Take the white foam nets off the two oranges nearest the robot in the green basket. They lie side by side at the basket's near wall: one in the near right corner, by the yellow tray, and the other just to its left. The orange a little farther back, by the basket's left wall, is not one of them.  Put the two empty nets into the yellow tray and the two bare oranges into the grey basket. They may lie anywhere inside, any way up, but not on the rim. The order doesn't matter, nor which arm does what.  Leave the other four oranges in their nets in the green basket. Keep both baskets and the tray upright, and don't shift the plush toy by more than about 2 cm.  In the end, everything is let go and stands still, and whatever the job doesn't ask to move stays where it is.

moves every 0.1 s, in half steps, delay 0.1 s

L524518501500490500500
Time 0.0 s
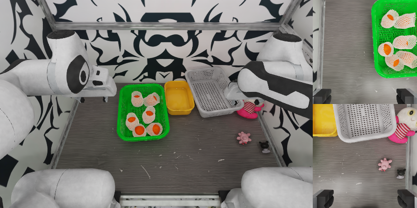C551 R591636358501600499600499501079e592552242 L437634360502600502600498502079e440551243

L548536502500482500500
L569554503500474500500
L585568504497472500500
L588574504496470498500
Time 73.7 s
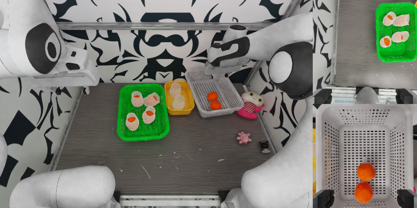C551 R589665428501600501599499516078e591558323 L431606346500600500600500505078e447561227

R498506504
R498506504
R499504506
R499504506
R499502506
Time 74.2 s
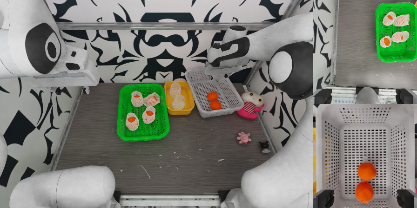C551 R588666428500600500599500516078e591558323 L431606346500600500600500505078e447561227

R499502506
R501500507
R501498507
R501498507
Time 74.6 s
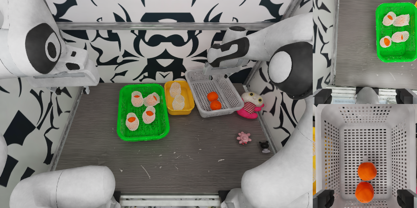C551 R588666428500600500599500516078e591559323 L431606346500600500600500505078e447561227

R501498504
hold
hold
hold
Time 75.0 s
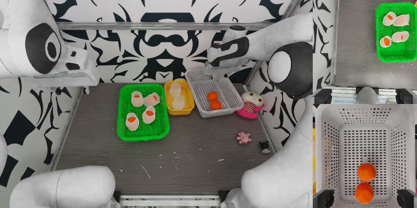C551 R588666429500600500599500516078e591559323 L431606346500600500600500505078e447561227

hold
hold
hold
hold
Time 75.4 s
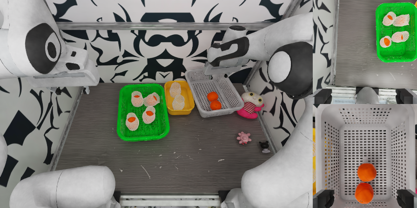C551 R588666429500600500599500516078e591559323 L431606346500600500600500505078e447561227

hold
hold
hold
hold
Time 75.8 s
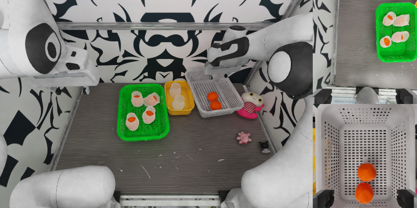C551 R588666429500600500599500516078e591559323 L431606346500600500600500505078e447561227

hold
hold
hold
hold
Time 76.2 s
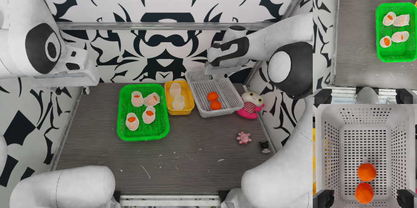C551 R588666429500600500599500516078e591559323 L431606346500600500600500505078e447561227

done
